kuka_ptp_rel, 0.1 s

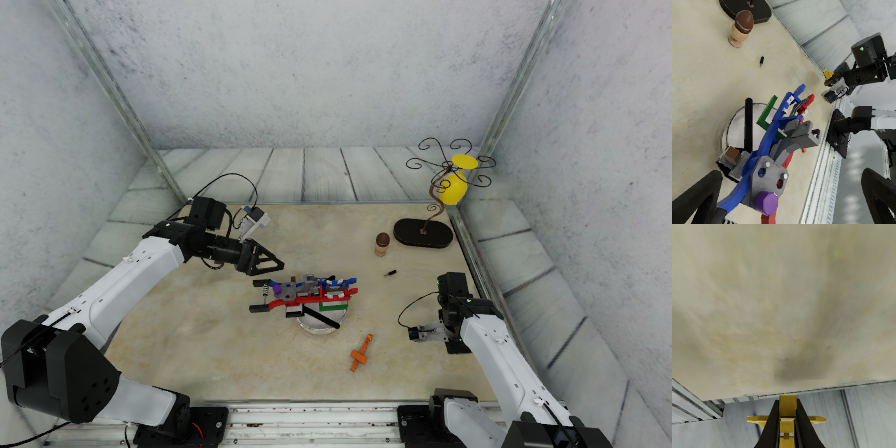R joints -5 63 36 -54 20 -95, 178 -377 75, 12 -36 -92, 99 1 13, 10. L joints -12 90 77 -50 56 11, 307 93 243, 7 -87 -49, -65 -41 64, 97. Camera -55 -55 792, 66 -1 -75, -1 -100 0

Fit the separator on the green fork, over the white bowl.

R: PTP_REL {A1 1.24, A2 -2.01, A3 1.73, A4 1.83, A5 -2.87, A6 -0.40}
R: GRIP(0.0)
L: PTP_REL {A1 -0.82, A2 -1.60, A3 -4.63, A4 8.30, A5 1.03, A6 2.67}
L: GRIP(97.5)
